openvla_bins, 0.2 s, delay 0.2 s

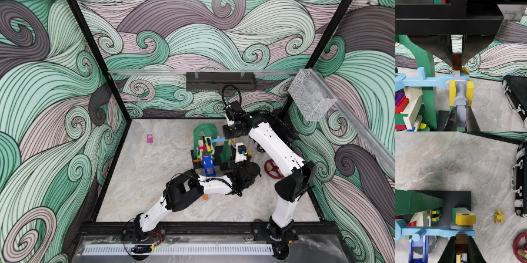R 164 9 822, -6 17 98, 98 -17 9, 14. L 183 84 819, -18 -75 64, 98 -17 8, 11. Camera 887, 0 -64 -76

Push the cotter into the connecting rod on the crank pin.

128 130 130 128 128 128 29 128 128 128 128 128 128 19
